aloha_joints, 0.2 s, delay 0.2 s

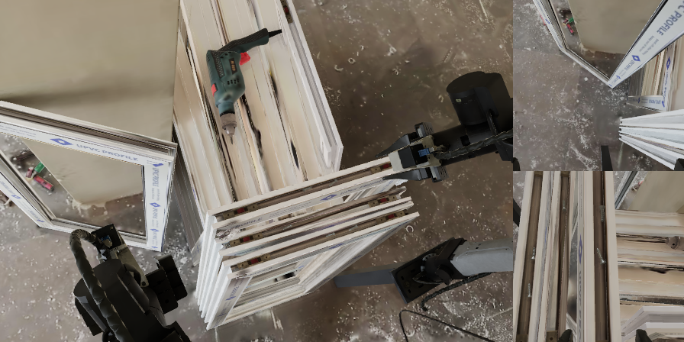R joints 20 88 110 -85 -31 -57, 264 -122 940, 18 62 -76, 98 -13 12, 39. L joints 12 76 98 -83 6 10, 276 350 921, 50 -1 -86, 0 -100 1, 93. Camera 225 317 1612, 17 -30 -94, -43 -88 21
[0.213, 1.324, 1.715, -1.445, 0.109, 0.177, 1.00, 0.345, 1.531, 1.911, -1.489, -0.548, -1.001, 0.41]

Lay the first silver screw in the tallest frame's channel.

[0.213, 1.324, 1.715, -1.445, 0.109, 0.177, 1.00, 0.281, 1.460, 1.840, -1.536, -0.633, -1.077, 0.43]
